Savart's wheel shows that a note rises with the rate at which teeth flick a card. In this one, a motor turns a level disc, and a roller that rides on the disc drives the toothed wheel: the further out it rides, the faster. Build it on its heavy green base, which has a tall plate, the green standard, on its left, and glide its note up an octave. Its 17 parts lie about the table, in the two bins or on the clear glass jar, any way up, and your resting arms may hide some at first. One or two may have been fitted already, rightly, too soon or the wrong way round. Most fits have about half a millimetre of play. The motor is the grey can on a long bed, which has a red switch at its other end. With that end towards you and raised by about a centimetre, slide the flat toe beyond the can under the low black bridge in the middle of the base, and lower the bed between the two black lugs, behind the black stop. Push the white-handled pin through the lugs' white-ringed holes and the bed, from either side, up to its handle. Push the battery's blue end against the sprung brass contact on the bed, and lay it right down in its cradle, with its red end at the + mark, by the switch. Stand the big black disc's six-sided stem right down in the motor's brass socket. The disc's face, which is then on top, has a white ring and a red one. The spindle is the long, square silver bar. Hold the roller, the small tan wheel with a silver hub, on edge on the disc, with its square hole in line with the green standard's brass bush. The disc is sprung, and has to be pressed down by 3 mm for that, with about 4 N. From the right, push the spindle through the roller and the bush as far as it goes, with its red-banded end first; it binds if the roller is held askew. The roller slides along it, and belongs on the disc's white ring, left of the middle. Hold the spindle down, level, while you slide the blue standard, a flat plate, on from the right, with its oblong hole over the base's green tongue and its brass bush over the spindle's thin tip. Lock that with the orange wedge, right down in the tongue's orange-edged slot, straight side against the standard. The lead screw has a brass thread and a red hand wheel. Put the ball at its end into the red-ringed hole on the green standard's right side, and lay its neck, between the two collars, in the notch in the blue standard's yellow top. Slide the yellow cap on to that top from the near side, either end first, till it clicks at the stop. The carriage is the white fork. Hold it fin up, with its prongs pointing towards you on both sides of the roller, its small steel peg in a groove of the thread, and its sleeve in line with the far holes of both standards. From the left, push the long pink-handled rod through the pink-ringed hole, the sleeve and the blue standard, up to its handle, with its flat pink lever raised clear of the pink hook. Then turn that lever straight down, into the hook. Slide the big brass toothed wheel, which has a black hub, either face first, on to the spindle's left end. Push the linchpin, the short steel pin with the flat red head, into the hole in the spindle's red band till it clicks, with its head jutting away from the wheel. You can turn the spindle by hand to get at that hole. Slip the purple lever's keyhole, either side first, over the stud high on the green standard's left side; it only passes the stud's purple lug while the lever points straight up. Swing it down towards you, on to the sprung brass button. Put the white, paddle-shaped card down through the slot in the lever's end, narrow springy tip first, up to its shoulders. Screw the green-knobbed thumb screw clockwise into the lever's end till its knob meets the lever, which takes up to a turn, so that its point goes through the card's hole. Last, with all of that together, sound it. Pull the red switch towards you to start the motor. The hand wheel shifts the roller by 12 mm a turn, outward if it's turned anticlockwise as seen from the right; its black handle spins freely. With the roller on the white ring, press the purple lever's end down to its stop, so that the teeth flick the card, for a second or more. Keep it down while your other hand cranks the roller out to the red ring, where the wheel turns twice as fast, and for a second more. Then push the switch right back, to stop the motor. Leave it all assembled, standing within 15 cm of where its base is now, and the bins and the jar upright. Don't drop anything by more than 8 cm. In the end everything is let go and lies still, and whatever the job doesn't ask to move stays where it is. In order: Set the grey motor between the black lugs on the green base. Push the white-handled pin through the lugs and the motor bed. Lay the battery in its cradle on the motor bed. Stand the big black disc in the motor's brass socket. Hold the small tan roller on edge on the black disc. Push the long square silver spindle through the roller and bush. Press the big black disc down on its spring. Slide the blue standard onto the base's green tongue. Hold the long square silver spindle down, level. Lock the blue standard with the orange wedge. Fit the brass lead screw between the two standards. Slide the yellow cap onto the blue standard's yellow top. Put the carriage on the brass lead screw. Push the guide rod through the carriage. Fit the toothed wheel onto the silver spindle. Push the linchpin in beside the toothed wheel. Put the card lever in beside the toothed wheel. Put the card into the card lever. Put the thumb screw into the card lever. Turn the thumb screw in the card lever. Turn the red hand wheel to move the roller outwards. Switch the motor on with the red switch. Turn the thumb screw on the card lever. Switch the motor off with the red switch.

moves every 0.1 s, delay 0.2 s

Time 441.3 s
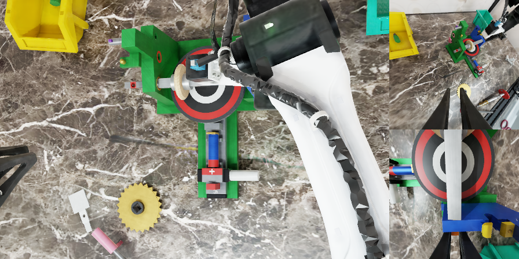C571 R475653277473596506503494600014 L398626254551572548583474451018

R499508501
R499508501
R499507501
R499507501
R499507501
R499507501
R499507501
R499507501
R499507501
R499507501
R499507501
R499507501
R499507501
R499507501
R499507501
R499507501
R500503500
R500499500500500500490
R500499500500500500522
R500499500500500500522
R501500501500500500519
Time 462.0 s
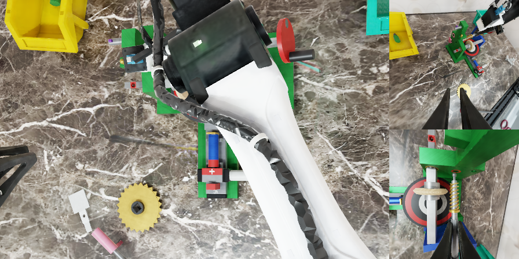C571 R458643286467591526497471596012 L398626254551572548583474451018

R499501502
hold
hold
hold
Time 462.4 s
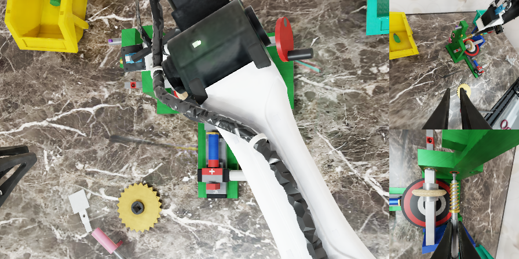C571 R457643286466590527497470595012 L398626254551572548583474451018

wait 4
R499501500
R497501500500500501490
R496502500
R495502500
R494502500
R493502500500500502490
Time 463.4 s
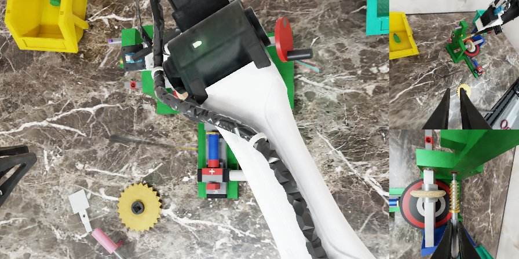C571 R457643286466590527497470595012 L398626254551572548583474451018

R493503500
R493504501500500503490
R494503500
R496503500
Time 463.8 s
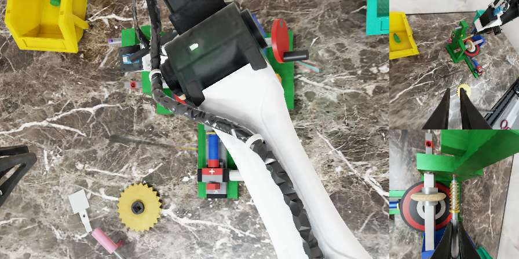C571 R455643286465590527498470595012 L398626254551572548583474451018

R499502500
hold
hold
hold
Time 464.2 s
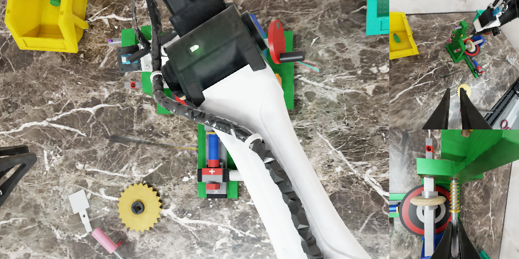C571 R454644286463589527498470595012 L398626254551572548583474451018

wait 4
R501502500500500501490
R501503500500500503490
R501504500500500505490
R501505501499500506490
R501506501498499507490
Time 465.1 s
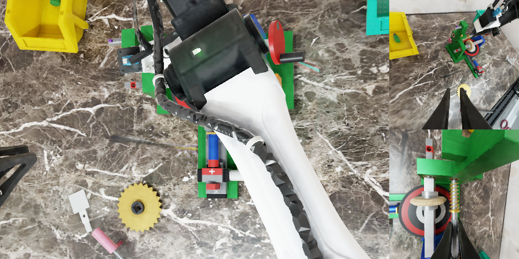C571 R454644286462588528499469595012 L398626254551572548583474451018

R500506499498499507490
R501506498497499506490
R500505498496500505490
R500506498495500505490
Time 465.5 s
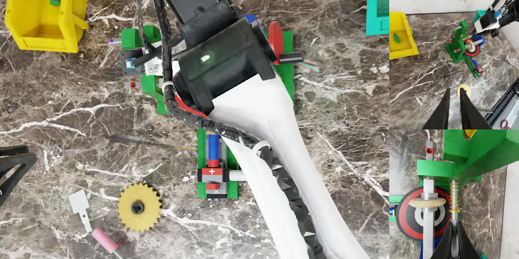C571 R454645286458586531499466594012 L398626254551572548583474451018

R501506498495500505490
R501506498495500505490
R500505498495500504490
R500505498496500502490
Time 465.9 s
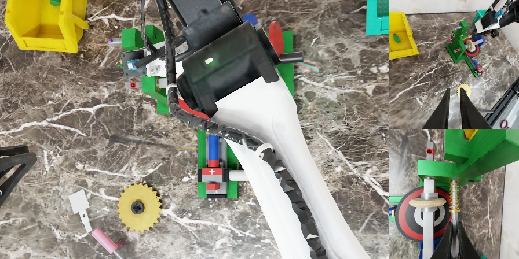C571 R454645286457585531499466594012 L398626254551572548583474451018

R500505498496501501490
R500505498497501500490
R500505498497501500490
R500505498497501500490
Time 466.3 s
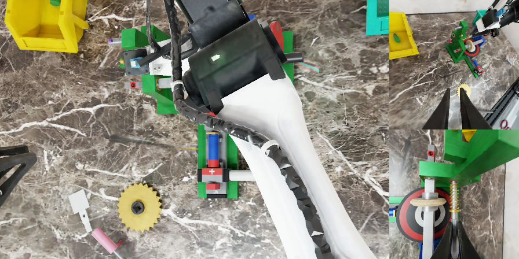C571 R454645286454584529500467594012 L398626254551572548583474451018

R500505499497501500490
R500505499
R500505499
R500504499
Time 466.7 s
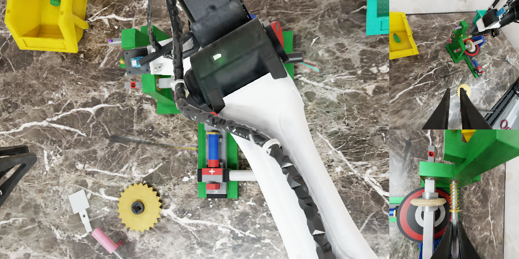C571 R454645286454584529500467595012 L398626254551572548583474451018

R500504499
R500504499
R500504500
R500504500
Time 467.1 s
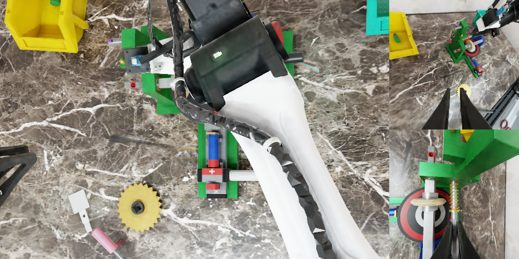C571 R454645286453584528500468595012 L398626254551572548583474451018

R500504500
R500504499
R500504499
R501504499
R501504499
R501504499
R501504499
R501502499
R501501499
R501500500
R501498501499500501490
R502498501
R503499501
R503499501
R503499501
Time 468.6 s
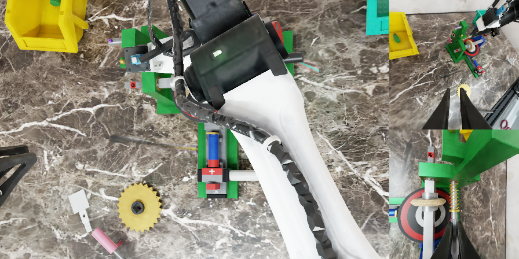C571 R454645287453584528501469595012 L398626254551572548583474451018

R503499501
R503499501
R503498501
R503499501
R503499501
R503499501
R502499501
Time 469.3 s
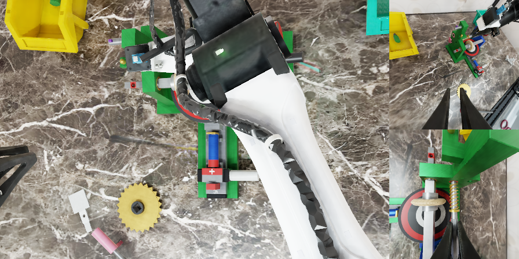C571 R454645287452584527501470595012 L398626254551572548583474451018

R502499501
R502499501
R502499501
R502499501
R502499501
R502499501
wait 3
R503498501
R504498501
R504498501
R504498501
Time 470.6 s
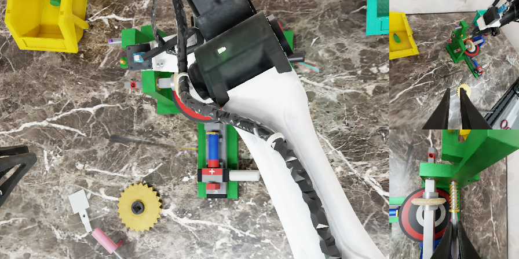C571 R454644287452583526501470596012 L398626254551572548583474451018

R504498501
R504498501
R504498501
R504498500
R504498501
R503499501
R503499500
R502499500
R502499500
R502499500
R502499500
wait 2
R498498500
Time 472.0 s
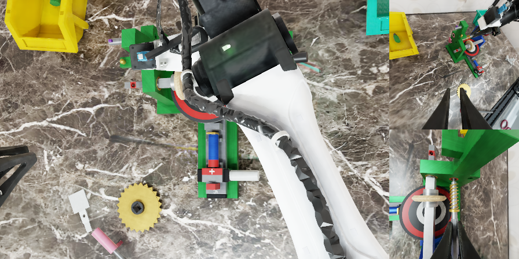C571 R455645286451584525501471596012 L398626254551572548583474451018

R498498500
R498498500
R498497500
R498498500
R498498500
R498498500
R497499500502500500490
R497500500502500501490
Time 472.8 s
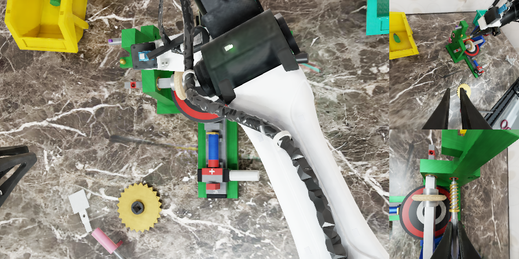C571 R456645286452584526501471596012 L398626254551572548583474451018

R496501500501500502490
R496502501500499503490
R496503501500499504490
R496503500500499504490
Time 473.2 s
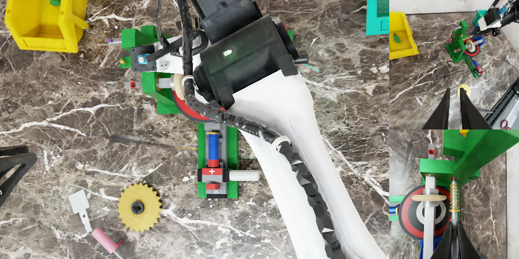C571 R456645286452583527501469595012 L398626254551572548583474451018

R496503500499500504490
R496502500498500504490
R496503500498500503490
R496503500498500503490
